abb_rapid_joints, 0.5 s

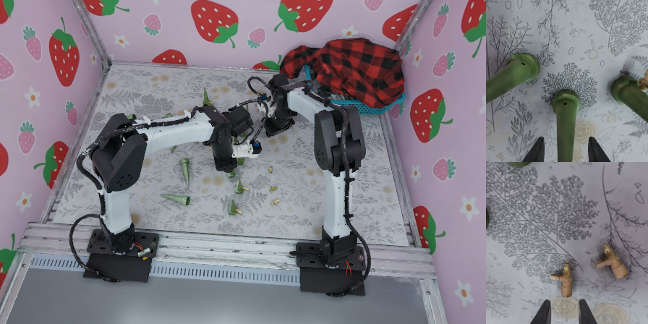R joints 21 124 95 -51 -7 -13, 417 -127 32, 11 17 -98, 56 -82 -8, 22. L joints -47 110 83 -56 3 27, 253 16 67, 4 -12 -99, -97 -25 -1, 34. Camera -186 -38 876, 49 1 -87, 6 -100 2
T_ROB_R: MoveAbsJ [20.7,123.6,94.5,-50.7,-7.0,-12.9], vmax, fine, tool0;
T_ROB_R: g_MoveTo 21.5;
T_ROB_L: MoveAbsJ [-47.3,109.9,82.5,-55.7,2.6,27.4], vmax, fine, tool0;
T_ROB_L: g_MoveTo 34.4;

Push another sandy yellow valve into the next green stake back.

T_ROB_R: MoveAbsJ [20.6,126.1,94.7,-49.8,-7.1,-13.4], vmax, fine, tool0;
T_ROB_R: g_MoveTo 22.6;
T_ROB_L: MoveAbsJ [-47.2,112.3,80.6,-51.1,3.6,27.4], vmax, fine, tool0;
T_ROB_L: g_MoveTo 34.6;
